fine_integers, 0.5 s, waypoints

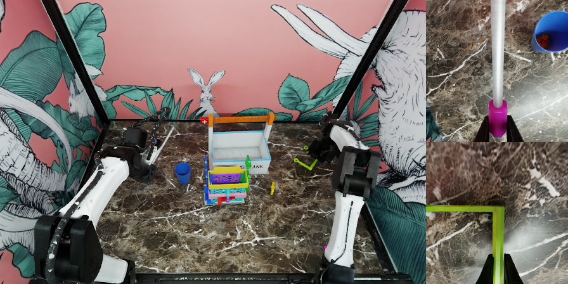R 483 -418 27, 10 -5 -99, -64 -77 -3, 10. L 325 274 163, 38 1 -92, -40 -90 -18, 16. Camera -136 48 887, 64 -1 -76, 0 -100 1
48326,-41793,2745,29410,-10668,1749,1008,32462,27429,16301,-29136,6640,-5708,1644

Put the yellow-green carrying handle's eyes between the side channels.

42454,-37692,6353,30734,-10029,-1875,0,33112,28086,16663,-26210,9742,-7610,228
